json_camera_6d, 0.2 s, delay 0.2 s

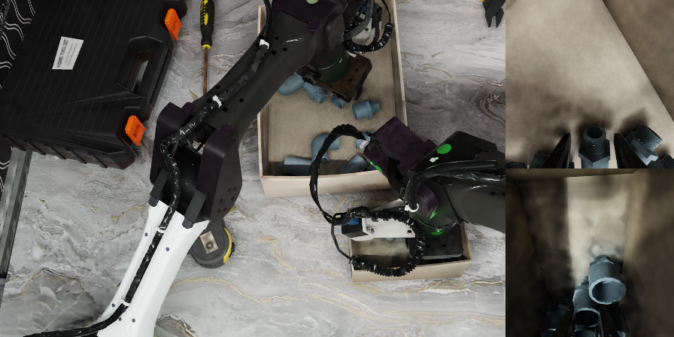R 244 93 813, 17 37 91, -1 -93 38, 22. L 152 -133 939, 38 27 89, 74 48 -46, 45. Camera 868, -15 -36 -92
{"right": {"position": [0.244, 0.093, 0.813], "rotation": [-0.986, 0.074, 0.153, -0.011, -0.927, 0.376], "gripper": 0.022}, "left": {"position": [0.152, -0.133, 0.939], "rotation": [0.552, -0.834, 0.022, 0.744, 0.480, -0.465], "gripper": 0.045}}

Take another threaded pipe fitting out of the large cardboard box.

{"right": {"position": [0.244, 0.093, 0.814], "rotation": [-0.986, 0.073, 0.152, -0.011, -0.927, 0.375], "gripper": 0.012}, "left": {"position": [0.152, -0.130, 0.939], "rotation": [0.552, -0.833, 0.033, 0.746, 0.477, -0.464], "gripper": 0.045}}
